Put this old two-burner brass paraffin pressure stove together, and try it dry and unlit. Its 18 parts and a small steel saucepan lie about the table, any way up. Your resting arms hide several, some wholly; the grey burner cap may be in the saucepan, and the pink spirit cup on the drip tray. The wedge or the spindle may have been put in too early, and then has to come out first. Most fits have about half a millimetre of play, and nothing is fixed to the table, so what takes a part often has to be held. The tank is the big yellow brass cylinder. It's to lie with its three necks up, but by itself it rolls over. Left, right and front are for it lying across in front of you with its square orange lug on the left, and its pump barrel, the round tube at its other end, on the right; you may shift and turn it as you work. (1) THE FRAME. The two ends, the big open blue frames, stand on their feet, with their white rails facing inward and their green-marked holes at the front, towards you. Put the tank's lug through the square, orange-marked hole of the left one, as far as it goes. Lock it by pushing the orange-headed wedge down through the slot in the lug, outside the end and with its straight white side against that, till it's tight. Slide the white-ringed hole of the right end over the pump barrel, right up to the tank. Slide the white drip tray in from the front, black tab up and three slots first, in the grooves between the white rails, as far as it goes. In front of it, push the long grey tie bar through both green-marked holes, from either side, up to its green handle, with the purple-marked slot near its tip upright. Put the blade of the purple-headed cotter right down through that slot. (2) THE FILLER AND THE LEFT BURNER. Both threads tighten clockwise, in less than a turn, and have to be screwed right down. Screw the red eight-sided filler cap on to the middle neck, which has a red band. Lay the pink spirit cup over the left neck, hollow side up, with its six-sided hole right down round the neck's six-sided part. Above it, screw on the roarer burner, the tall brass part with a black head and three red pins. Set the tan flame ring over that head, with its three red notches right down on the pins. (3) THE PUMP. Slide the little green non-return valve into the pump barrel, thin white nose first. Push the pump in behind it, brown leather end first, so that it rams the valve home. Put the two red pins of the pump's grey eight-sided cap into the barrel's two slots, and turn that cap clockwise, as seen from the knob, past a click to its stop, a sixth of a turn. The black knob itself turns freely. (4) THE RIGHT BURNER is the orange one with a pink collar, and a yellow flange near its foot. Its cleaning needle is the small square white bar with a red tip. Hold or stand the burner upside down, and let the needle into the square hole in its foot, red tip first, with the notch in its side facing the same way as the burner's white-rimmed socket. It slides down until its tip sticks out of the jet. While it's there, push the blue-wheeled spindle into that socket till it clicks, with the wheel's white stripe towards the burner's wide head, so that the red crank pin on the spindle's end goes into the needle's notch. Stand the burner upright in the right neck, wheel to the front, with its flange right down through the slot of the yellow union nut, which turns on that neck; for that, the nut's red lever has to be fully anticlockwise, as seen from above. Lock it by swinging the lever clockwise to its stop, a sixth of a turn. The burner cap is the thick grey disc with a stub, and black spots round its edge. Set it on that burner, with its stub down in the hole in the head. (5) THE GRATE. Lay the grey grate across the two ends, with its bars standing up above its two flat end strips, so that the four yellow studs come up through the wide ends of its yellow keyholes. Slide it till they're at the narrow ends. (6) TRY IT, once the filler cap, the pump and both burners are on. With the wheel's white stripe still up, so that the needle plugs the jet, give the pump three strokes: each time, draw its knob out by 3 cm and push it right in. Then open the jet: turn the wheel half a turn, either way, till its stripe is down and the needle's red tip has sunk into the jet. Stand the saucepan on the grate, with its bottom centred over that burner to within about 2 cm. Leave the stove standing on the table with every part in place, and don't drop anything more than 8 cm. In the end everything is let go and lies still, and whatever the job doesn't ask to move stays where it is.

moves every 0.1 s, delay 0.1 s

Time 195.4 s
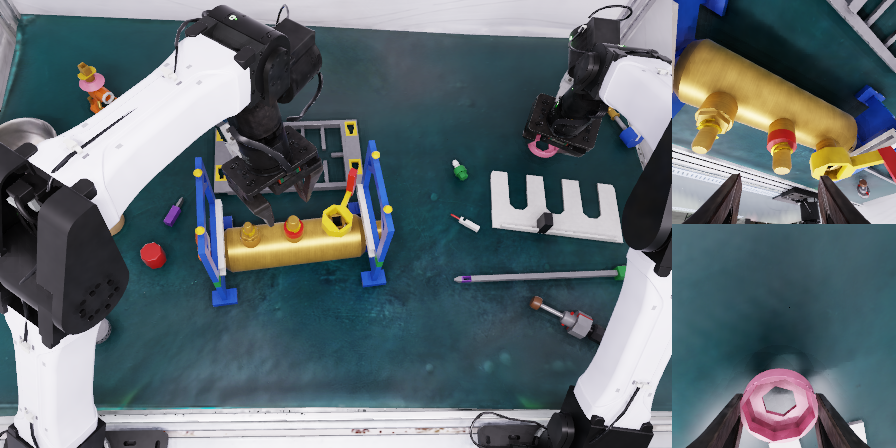C563 R603679380510597524592500462052 L494652330519596481578497563052

R502497507
R501497504
R500496504
R500496504
R500496504
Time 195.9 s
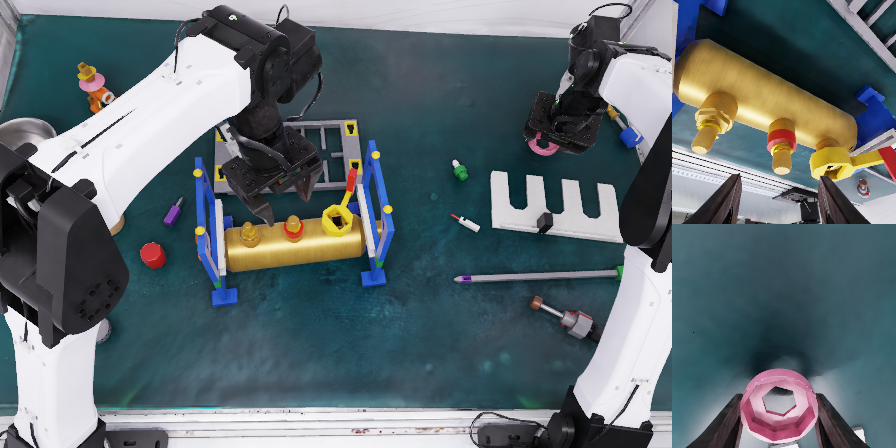C563 R604679381510597523592500462052 L494652330519596481578497563052

R500496504
R500498502
hold
hold
hold
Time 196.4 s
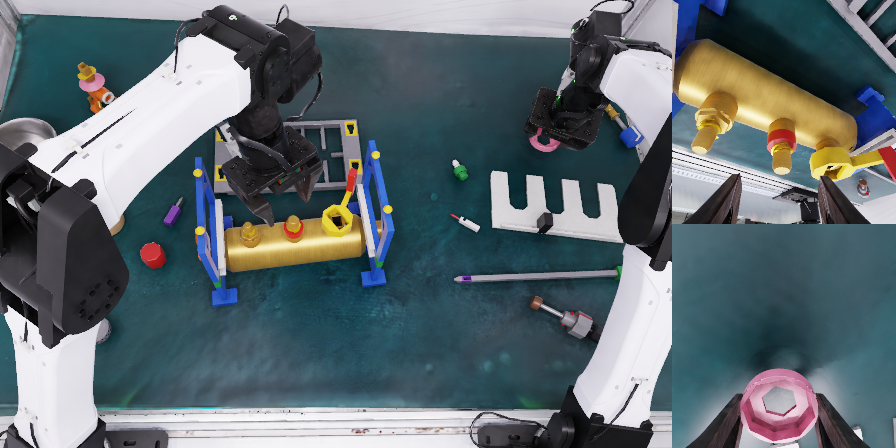C563 R604678382510597524592500462052 L494652330519596481578497563052

hold
R500503501499500500490
R500506502499500501490
R500508502498500501490
R499508500498500502490
R500507500
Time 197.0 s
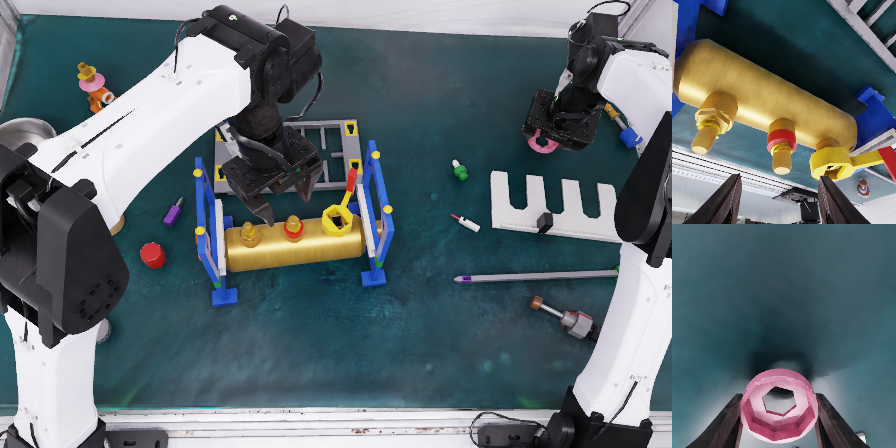C563 R604680383509597522592500462052 L494652330519596481578497563052

R500506499
R501504500
R501503500
R501502500
R501502500
R501502500
R501502500
R501502500
R500502500
R500502500
